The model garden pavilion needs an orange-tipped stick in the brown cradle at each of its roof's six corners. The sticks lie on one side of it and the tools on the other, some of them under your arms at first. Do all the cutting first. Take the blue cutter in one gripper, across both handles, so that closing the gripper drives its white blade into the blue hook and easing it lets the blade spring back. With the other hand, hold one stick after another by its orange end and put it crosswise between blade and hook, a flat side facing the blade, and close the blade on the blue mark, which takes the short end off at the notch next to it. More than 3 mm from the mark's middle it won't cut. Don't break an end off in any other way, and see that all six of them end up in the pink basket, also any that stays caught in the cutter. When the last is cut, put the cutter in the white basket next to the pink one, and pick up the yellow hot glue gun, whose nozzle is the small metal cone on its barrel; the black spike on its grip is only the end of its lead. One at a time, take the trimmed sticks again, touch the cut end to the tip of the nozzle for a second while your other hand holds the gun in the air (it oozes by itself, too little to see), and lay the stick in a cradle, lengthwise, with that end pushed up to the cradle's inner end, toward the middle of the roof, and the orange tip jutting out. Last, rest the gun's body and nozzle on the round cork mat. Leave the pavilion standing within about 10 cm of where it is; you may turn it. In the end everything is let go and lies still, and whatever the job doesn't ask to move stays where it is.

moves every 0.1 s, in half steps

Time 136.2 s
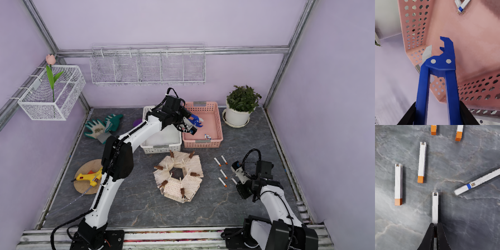C550 R557718338475588541585500552006 L501690421550563559441575470048

R496512490
R497506494
R499504496
R499504496
R499504496
R499504496
R499504496
R499504496497500500515
R499504496499500499515
R499504496497500500512
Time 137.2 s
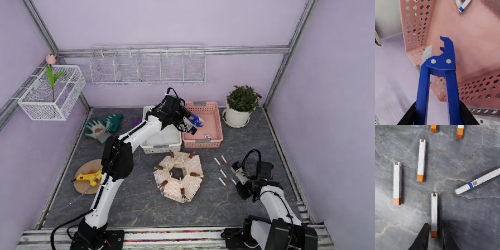C550 R557719337475588541586500552020 L501689421550563560441575470048

R499504493
R499504493
R499504493
R499484493
R499462493
R501446499496506499500
R504434513499508499500
R508442528494522497500
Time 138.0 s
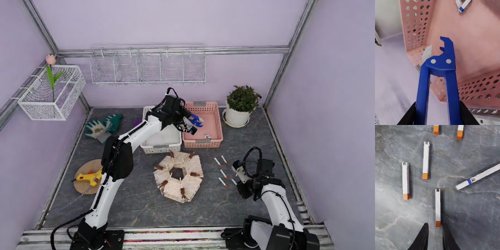C550 R557714336475589538587503550020 L501689421550563560441575470048

R510460533489534497500
R512476535484544498500
R518480541483550497500
R521478547486554497500
R519474554487554496500
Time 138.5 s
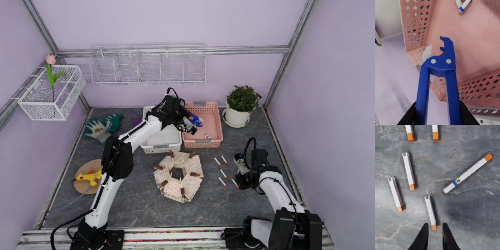C550 R558713340483595528596509527020 L501689421550563560441575470048

R519474554487554496500
R519476551487554496500
R518476550487556496505
R518478547487554496505
R515478547484554496500
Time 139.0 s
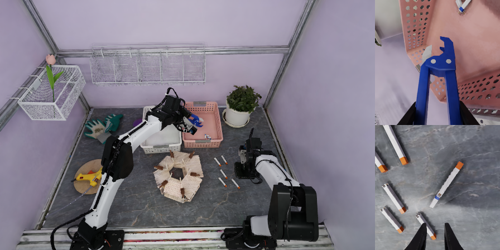C550 R560712348491598519599510496024 L501689421550563560441575470048

R517480545484554496500
R515480544484554496500
R514480540486550494500
R510482530490538496500
R508482526492532494500
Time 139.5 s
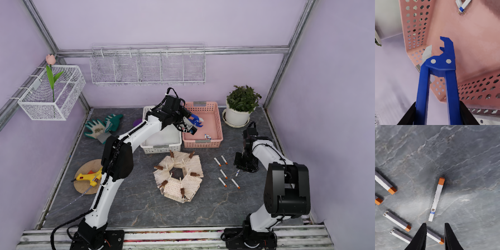C550 R562712354496600508594507467024 L501689421550563560441575470048

R508482523492530494500
R508482526492528494500
R507484524494524494500
R507484521493524496500
R508484523493524496500
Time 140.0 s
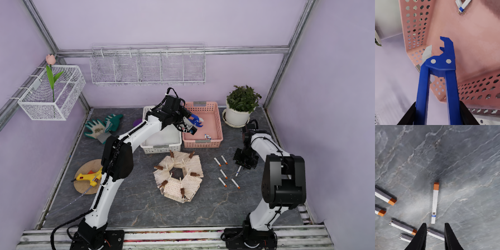C550 R562711357497600501588503452024 L501689421550563559441575470048

R508484523496520496500
R507486516499512496500
R507486510500508494500
R507486510503504494500
R507486513503504494500
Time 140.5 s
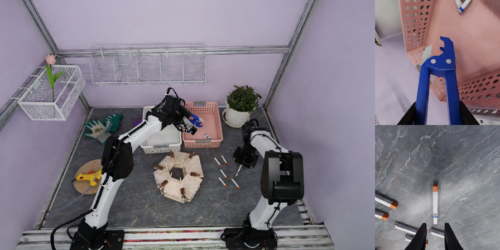C550 R562711357497600499585502447024 L501689421550563559441575470048

R507486513503502494500
R507488513503502494500
R504494507
hold
hold
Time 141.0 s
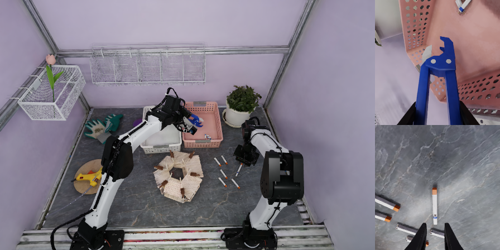C550 R563709359499600500584500446024 L501689421550563559441575470048

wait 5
R501518501
R503536503
R504550504
R504560501501498501500
R504552504
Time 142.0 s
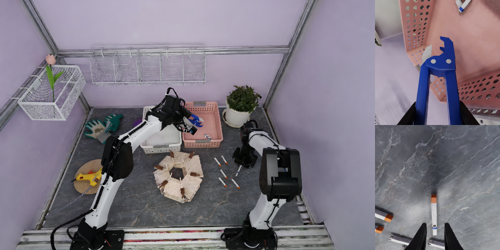C550 R563716359500600498584499446024 L501689421550563559441575470048

R504542507
R504526510
R506518506
R504512501
R503510497
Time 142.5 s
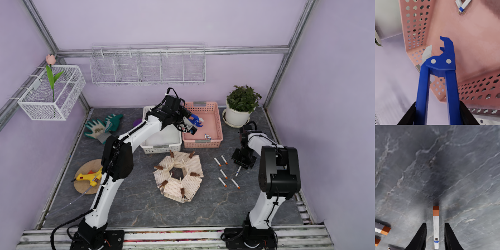C550 R563719360500600500584500446024 L501689421550563559441575470048

R503510494
R503510494
R501508496
R500504500499498501476
R500502500501498501476
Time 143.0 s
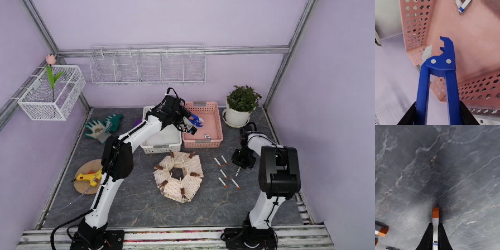C550 R563720360499600501585501447007 L501689421550563559441575470048

R501502499499500501492
R500502497499500501495
R500502497500502500495
R500502497500502500495
R500482497
R500460497
R501446501500506500495
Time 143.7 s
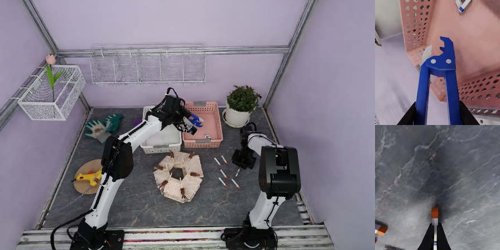C550 R563719359499600499585500447006 L501689421550563559441575470048

R503434509500512500495
R501442516503528500495
R501456513503542500495
R501472510501552499495
R503478511501558499495
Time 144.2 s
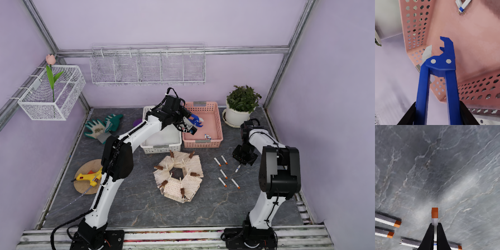C550 R563714362499600500575500434006 L501689421550563559441575470048

R504482518501562499495
R504488521500562500495
R504494521500562500495
R504496518500562500495
R503494520500564500495
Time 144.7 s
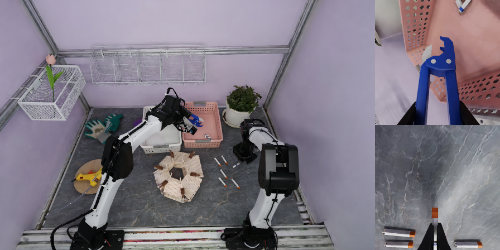C550 R564714365499600500550500413006 L501689421550563559441575470048

R503492523500564500495
R503492525501564499495
R503494523500564500495
R503494520500564500495
R503496520500564500495
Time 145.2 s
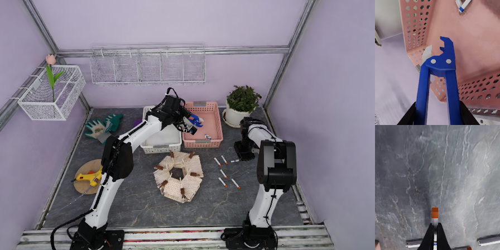C550 R564715370500600500517500401006 L501689421550563559441575470048

R501496518500560500495
R501496518500558500495
R501500516500546500495
R501504513501534499495
R501506513501524499495
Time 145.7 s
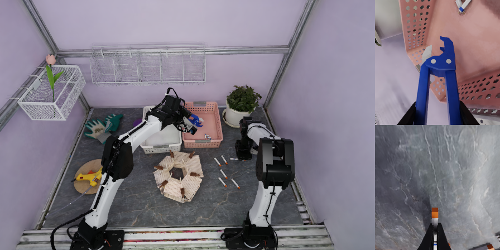C550 R565717372500600499491499400006 L501689421550563559441575470048

R501508513503516500495
R500510508501512499495
R500512506500508500495
R500512503500506500495
R500510497499506501495
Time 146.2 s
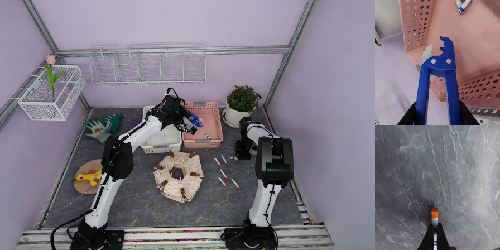C550 R565719373500600501488501401006 L501689421550563559441575470048

R499506496497506500495
hold
hold
hold
hold
hold
